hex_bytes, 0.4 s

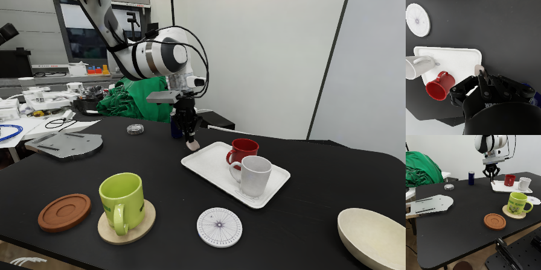R -38 313 620, 15 98 -13, -73 20 66, 12. Camera 392, 1 43 90, 100 -3 0

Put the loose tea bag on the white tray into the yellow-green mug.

A7B70561C6EA7E5698FFF
